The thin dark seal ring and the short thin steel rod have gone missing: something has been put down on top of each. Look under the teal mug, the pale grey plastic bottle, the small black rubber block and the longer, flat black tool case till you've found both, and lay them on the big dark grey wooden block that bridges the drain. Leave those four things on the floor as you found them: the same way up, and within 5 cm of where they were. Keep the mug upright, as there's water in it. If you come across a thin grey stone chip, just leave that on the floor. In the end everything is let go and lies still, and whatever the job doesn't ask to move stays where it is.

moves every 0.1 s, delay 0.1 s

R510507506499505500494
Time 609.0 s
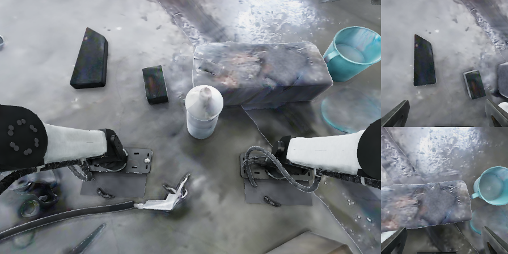C570 R570561336503588547600500495094 L433560341501587548600500496094

R520514513497510499494
R529521520496515499490
R535525524496518498493
R538524524497519497490
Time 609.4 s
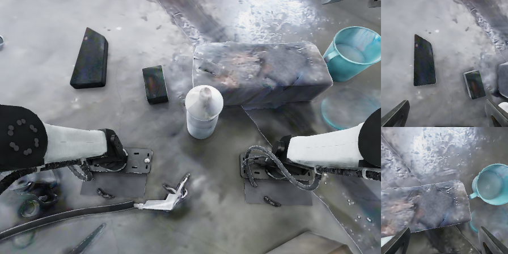C570 R574565339505590543599500488084 L433560341501587548600500496094

R539522523497520497493
R539521524498520497490
R540521524497521497493
R540520524498521497490
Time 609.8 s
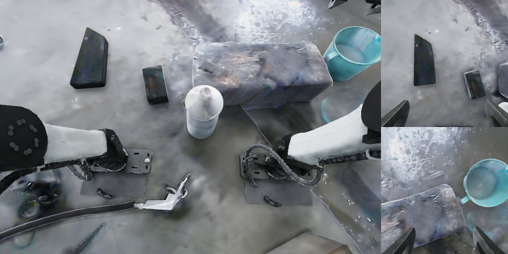C570 R583573345512592537596498473073 L433560341501587548600500496094

R540517524498521497493
R541513524499521496490
R540511524499520496493
R530506516500515496500
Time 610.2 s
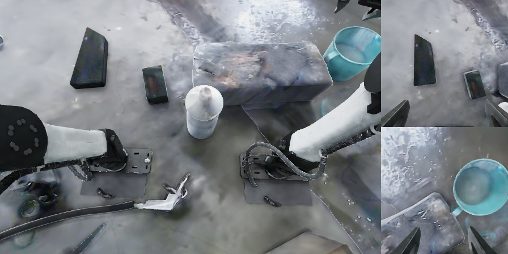C570 R595583353518595527589495455059 L433560341501587548600500496094

R526508513500514496494
R523508511500512497494
R524509513500512497500
R521507511500510497500
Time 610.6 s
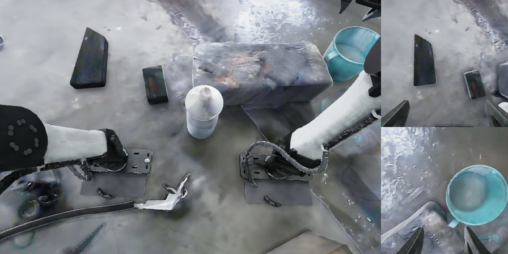C570 R601587357522595523584494445051 L433560341501587548600500496094

R517507508500507497500
R513506506501505497500
R512506506501504497500
R511508505501504497500
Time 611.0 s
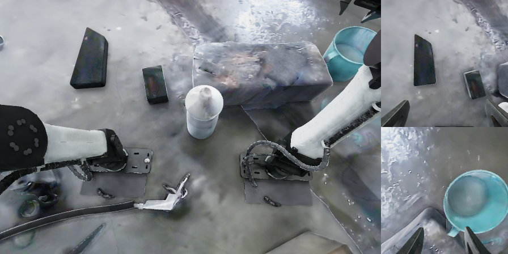C570 R603590359523595522581493442051 L433560341501587548600500496094

R510512503499504498500
R510515502498504498500
R510516501498504498500
R509514500498503499500
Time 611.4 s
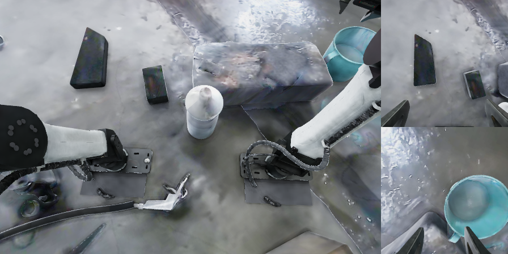C570 R604591361524594523581494441051 L433560341501587548600500496094

R508511499498503499500
R508508499498503499500
R507507499498503499500
R506507498498503499500
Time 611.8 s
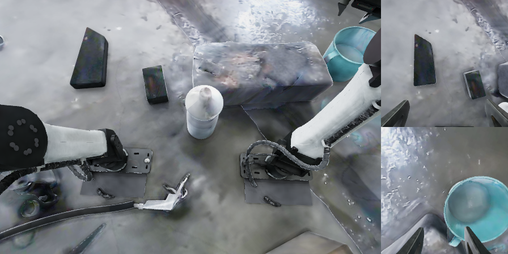C570 R605593362525594523580494441051 L433560341501587548600500496094

R506507498498503499500
R506505498498502499500
R504504498
R502503499
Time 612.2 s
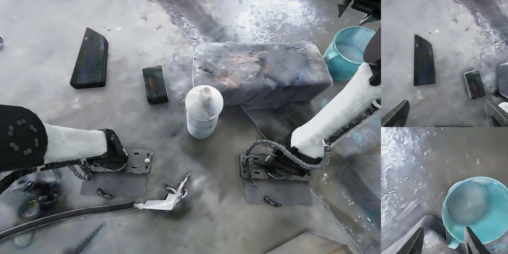C570 R606594361525594521579492439051 L433560341501587548600500496094

hold
hold
hold
hold
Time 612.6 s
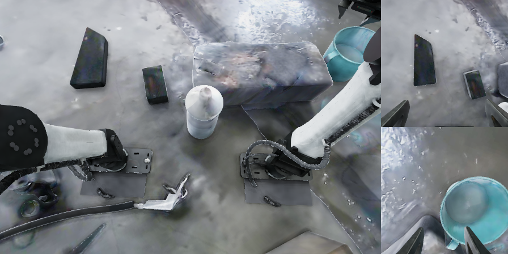C570 R607595361526594520579492439051 L433560341501587548600500496094

R501513500
R504526501
R504537500
R504537503
R504531507504499498500
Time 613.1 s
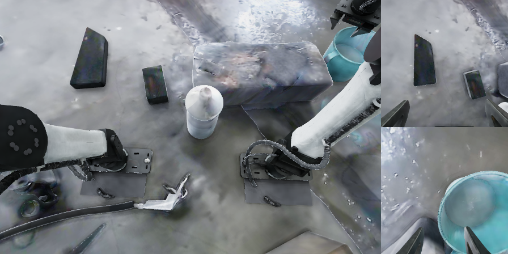C570 R607604359525595517579491439051 L433560341501587548600500496094

R504525509504498498500
R504512510505498498460
R504503509504498498460
R503498507503499498469
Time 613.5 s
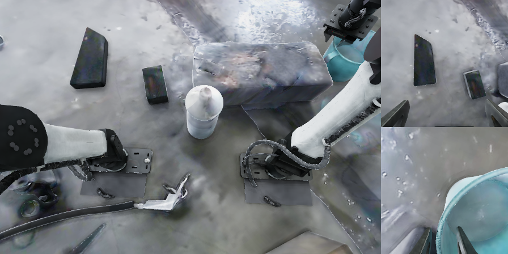C570 R607613360525595518578491439022 L433560341501587548600500496094

R502497505502499499488
R500498503501500500495
R498499503501500501495
R498499503501500501495
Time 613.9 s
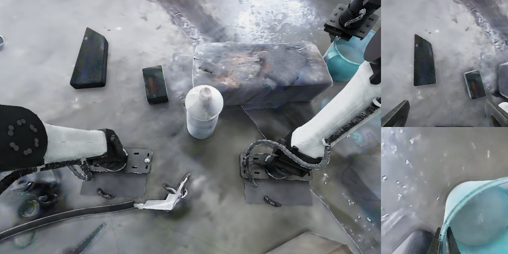C570 R608613360527594519579490439006 L433560341501588548600500496094

R502485503
R506471503
R511461496
R515453488
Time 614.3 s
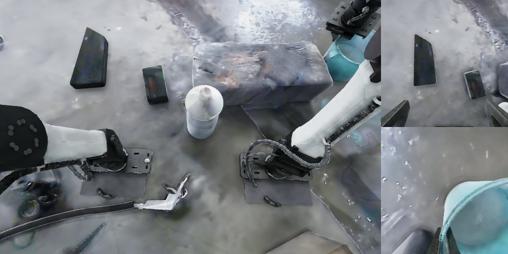C570 R609611361525595518578491439006 L433560341501588548600500496094

R520457476502498498495
R524463467502498496495
R523466461503497495495
R518466459504495494495
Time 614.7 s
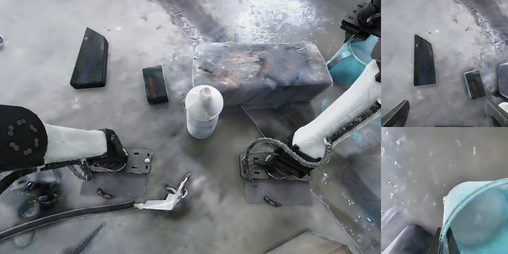C570 R615609354521596516576494436006 L433560341501588548600500496094

R514467460505494493495
R513469463505494492495
R510471478506494492495
R510473483507494491495
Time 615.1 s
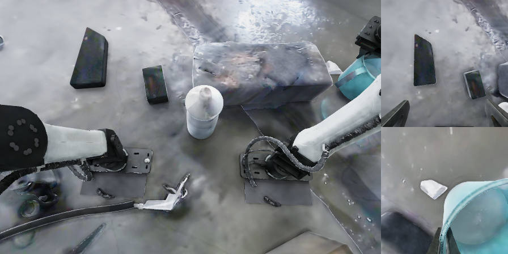C570 R619608340519597514576494435006 L433560341501588548600500496094

R509473486507494491495
R508474485507494491495
R509472489507495490495
R510472492507495490495
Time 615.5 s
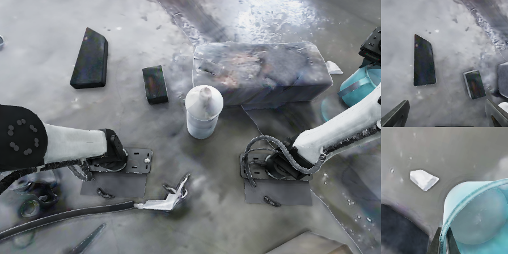C570 R619609333518597514577495436006 L433560341501588548600500496094

R509472495507495490495
R509473496508495490495
R509473495507496490495
R509473496507496490495
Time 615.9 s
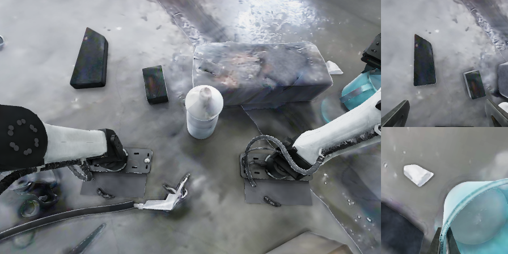C570 R620610329518597514577495436006 L433560341501588548600500496094

R509473497507496490495
R509473496507496490495
R509473498507496490495
R509473501507496489495
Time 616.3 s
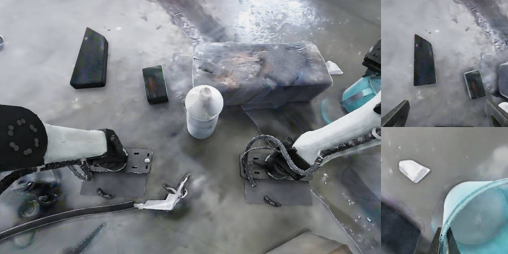C570 R620610326517597515577496436006 L433560341501588548600500496094

R509472504507496489495
R508472505507496490495
R509472506506496490495
R509472506506496490495
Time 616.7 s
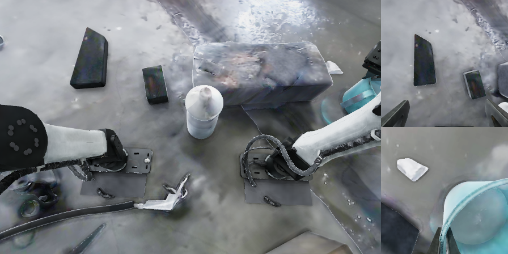C570 R620610325518597515577496437006 L433560341501588548600500496094

R509474505506497490495
R508479505505498492495
R507486504503499494495
R506494502501500497495
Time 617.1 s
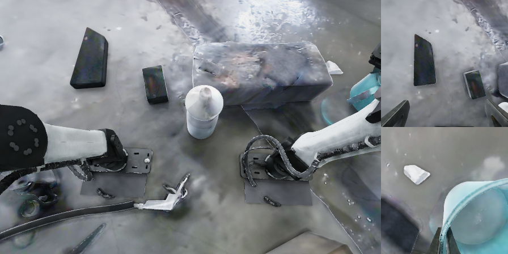C570 R621604326524595520579494439006 L433560341501588548600500496094

R505497502
R504497501
R504497501
R504498501
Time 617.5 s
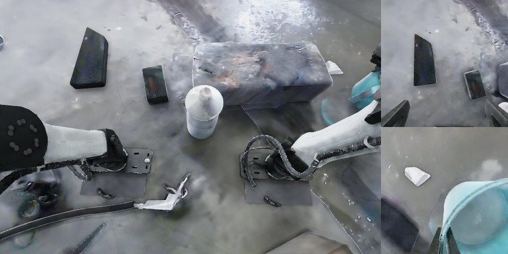C570 R621604327524595521579493439006 L433560341501588548600500496094

R503500500
R502501500
R501502499
R501502499
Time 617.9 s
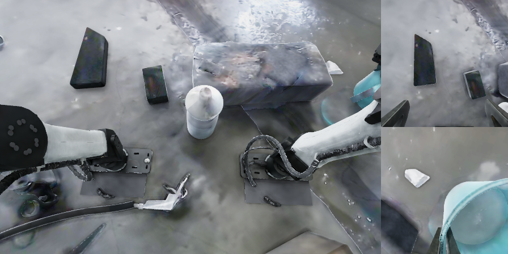C570 R622603327526594522579493439006 L433560341501588548600500496094

R501502500
R500502500
R500502500
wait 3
R502497509 L495510508497500500500
R505492518 L490520516495499500500
R508494531 L486529524492499500500
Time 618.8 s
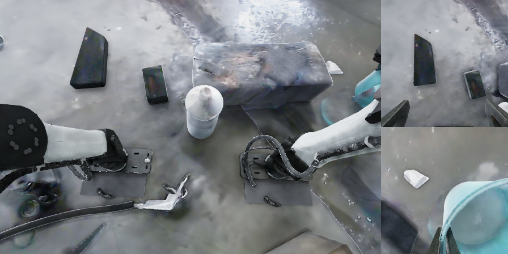C570 R623602328526594522578492438006 L433561342502588547600500496094

R505499537 L482532529492499501500
R497507541498499503495 L480530532494500502500
R493512540497499504495 L480528532495500502500
R486512538497500504495 L479528531495500503500
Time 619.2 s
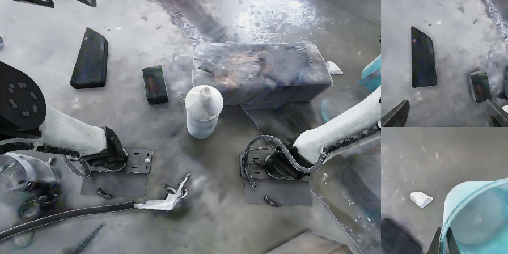C570 R628600341529593524578491439006 L429573349502593536600498498094

R481510536497501504495 L479528531495500503500
R471508532497501503495 L478527531495500503500
R465508529496501503495 L478525532496500503500
R460509524495502503495 L477522534496500503500
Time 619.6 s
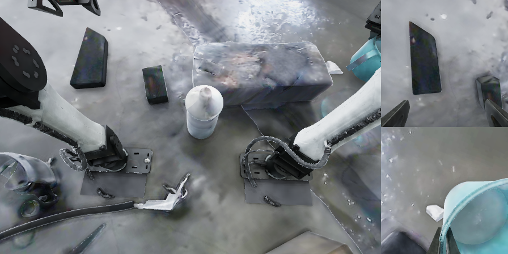C570 R625602355528593525579492439006 L424585357502597525600498499094

R459510522494503502495 L477520534497500503500
R470509510494503502495 L482511524499500503500
R477517503493503501495 L483513522498500503500
R483525498492504501495 L482515523496500503500
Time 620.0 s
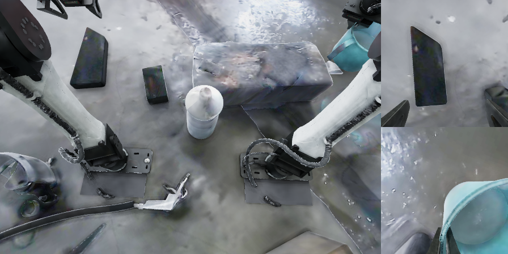C570 R614604364527593525580493440006 L419593365501598519600498501094

R488530495491504500495 L479522529495500503500
R489534494492502500495 L478529527492499502500
R489534493493501501495 L478531524490499501500
R491533492494501501495 L478528523490499501500
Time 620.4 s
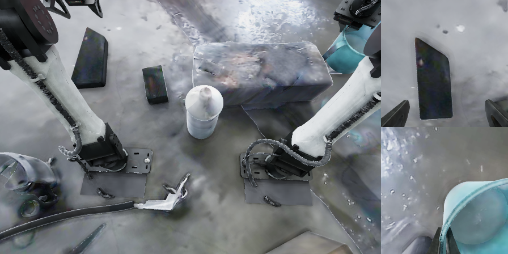C570 R612608365528593522578491438006 L415602375500599515600500502094

R493527492494500500536 L480529518489500501500
R493521493494500500536 L483532512487500500500
R490521490494500502524 L488535506486501499500
R485524486492499505500 L491537501486501498500
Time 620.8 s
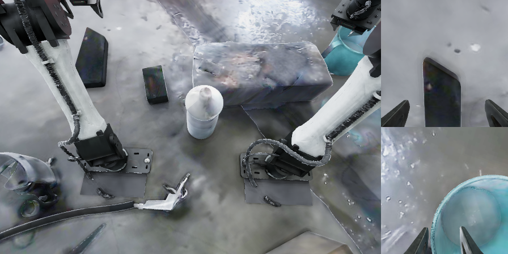C570 R615610367533591524576489436040 L409612387499600510600501503094

R482525484491499507500 L495525492488501498500
R481526483490498508500 L497512488490501499500
R482508485491498507500 L497501486493501500500
R484488487492499506500 L496498489495501500500
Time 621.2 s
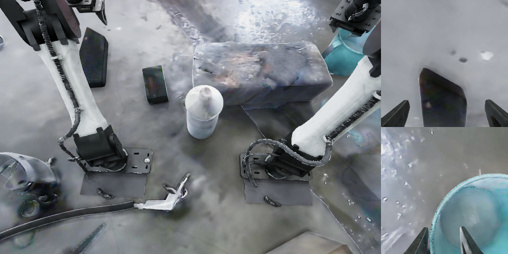C570 R614611367533591523576488436040 L408620388501600503600499503094

R488480491494499505500 L497500489495501500500
R490467491497500504518 L497500489495501500500
R489463487497500504518 L498500490496500500500
R487461482497500504510 L498501493497500500500
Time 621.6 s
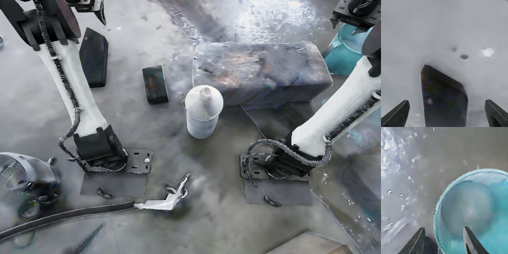C570 R612606365531593519577487438053 L407619387500600501600500502094

R487462483498500504500 L499501496
R486464481499500503536 L500501498
R485468481499500503536
R485472481499500503519
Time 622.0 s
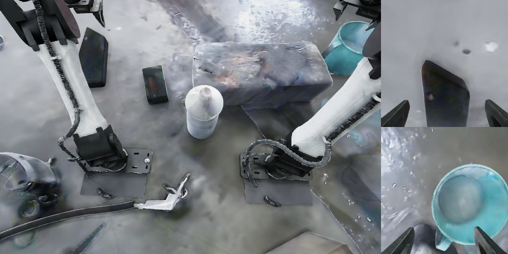C570 R611598362530594517577486438084 L407619385500600499600500502094

R486474483 L501501501
R488476486 L501501501
R489478487 L500501501
R490479489 L500502501
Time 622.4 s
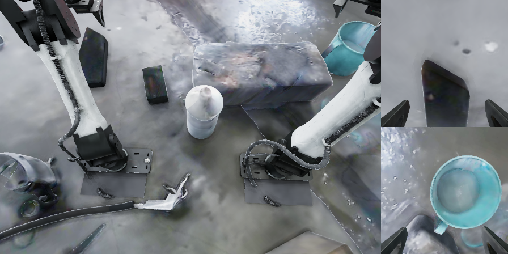C570 R609593359530594516577486438094 L407619385500600498600500502094

R490480489 L500501501
R490479489
R490479490
R491481492
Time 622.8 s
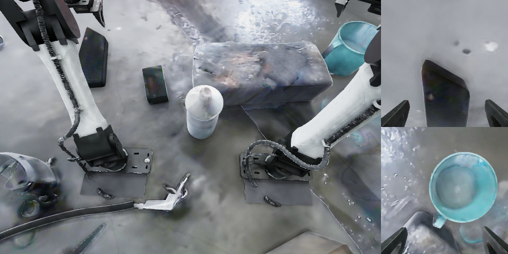C570 R608591357529594515577486438094 L407619385500600498600500502094

R492484494
R492486494
R493487495
R494488496
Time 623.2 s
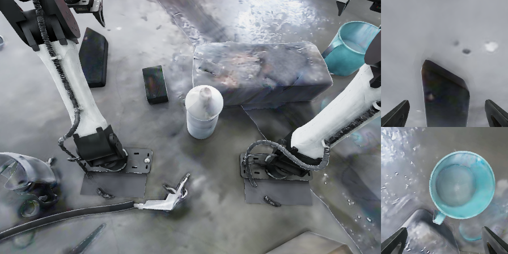C570 R607589356529594515577486438094 L407619385500600498600500502094

R495492497
R496498499
R497502500
R498503501
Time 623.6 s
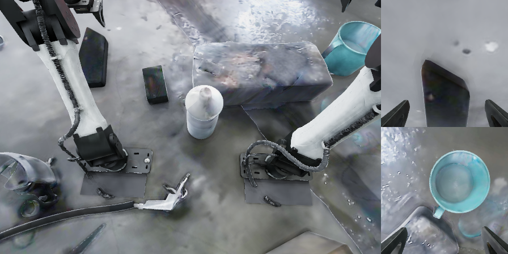C570 R606586355529594516577487438094 L407619385500600498600500502094

R499502502
R500502501
R500502501
R501502501
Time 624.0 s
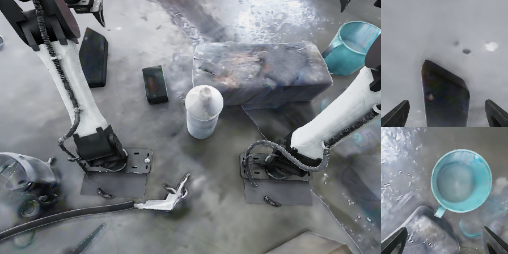C570 R606586355529594517577488438094 L407619385500600499600500502094

R501502501
R501502501
R501502501
R501502501
R501502501
R501502501
R501502501 L500510500501500500500
R501502501 L499519500503500501500
R501502501 L499523500503500501500
R501502501 L497510506507500502500
L495495515512500503500
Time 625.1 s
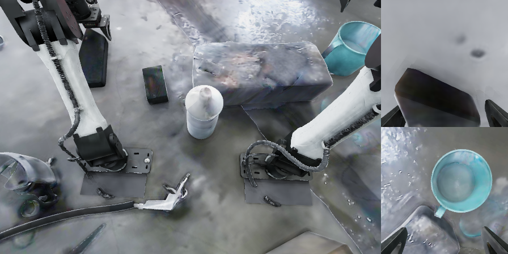C570 R606586355528594517577488438094 L408631382502600491600498502094

L495493514511500503500
L497497499507500502500
L499502485503500500500
L499503478502500500500
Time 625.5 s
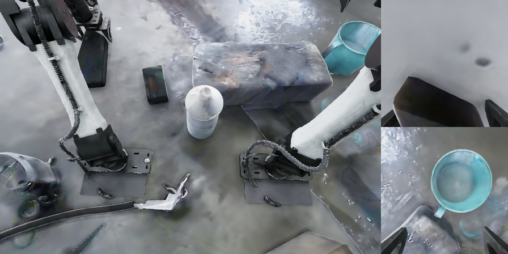C570 R606586355528594517577488438094 L407634383500600497600500502094

L499505473501501500500
L500504475
L500504478499501500500
L500504484
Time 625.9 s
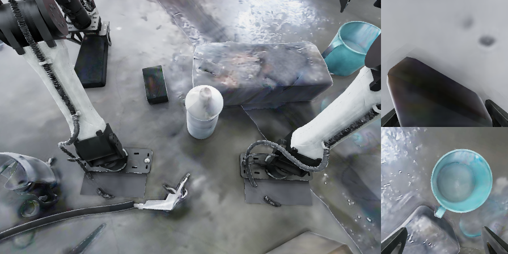C570 R606586355528594517577488438094 L407634378500600503600500503094

L500504485497501500500
L500504485495501500500
L500504485495501500500
L500504485495501500500
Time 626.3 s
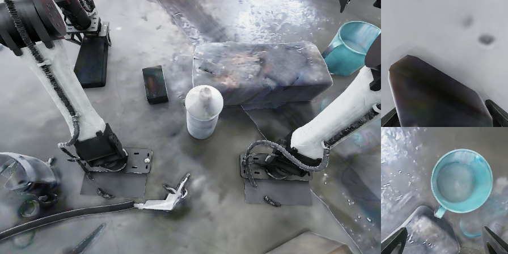C570 R606587355528594517577488438094 L407634378500600505600500503094

L500505485495501500469
L500504486495501500469
L500504486495501500479
L500504486495501500479
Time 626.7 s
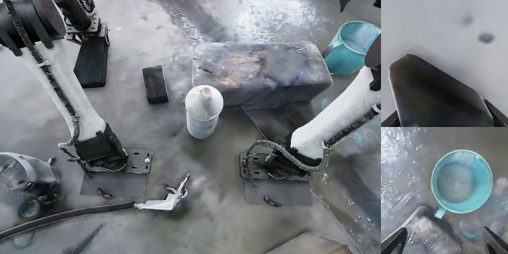C570 R606587355528594517577488438094 L407634378500600505600500503084

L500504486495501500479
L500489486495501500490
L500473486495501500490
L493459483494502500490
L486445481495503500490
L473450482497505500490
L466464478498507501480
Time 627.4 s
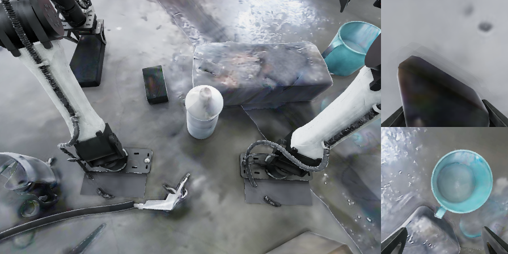C570 R606587355528594517577488438094 L405627377500600504600500501074

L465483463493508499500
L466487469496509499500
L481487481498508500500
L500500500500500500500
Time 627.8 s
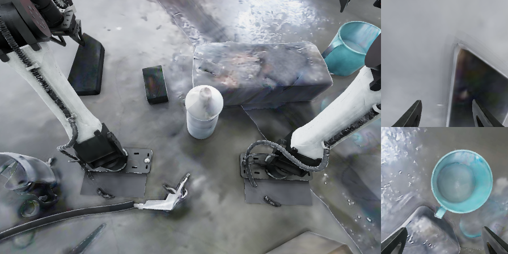C570 R606587355528594517577488438094 L393625370500600500600500499063

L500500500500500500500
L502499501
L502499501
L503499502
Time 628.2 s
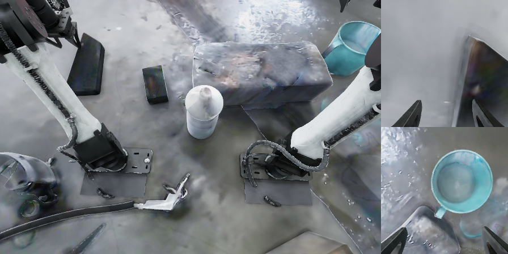C570 R606587355528594517577488438094 L390625368500600499600500498063

L508491505500501500531
L513483508501500500531
L521480514501500500516
L529479518
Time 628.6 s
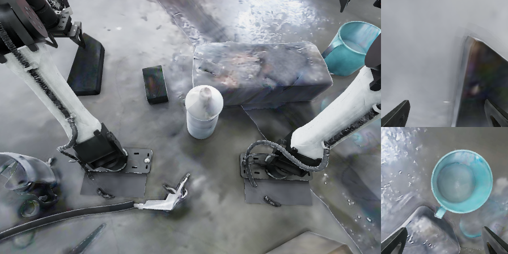C570 R606587355528594517577488438094 L390624368500600499600500498093

L527483515
L526488511
L521490508498497498500
L519489508498497498500
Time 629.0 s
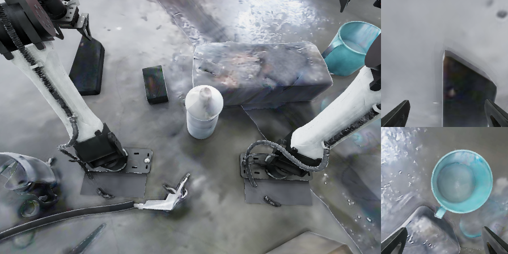C570 R606587355528594517577488438094 L397621373499600500600501496093

L519488508
L517489505
L516491504
L515494504
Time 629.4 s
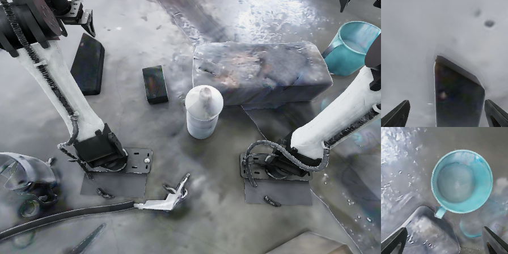C570 R606587355528594517577488438094 L400620376499600500600501497093

L515495505
L516495506
L516495506
L513494506
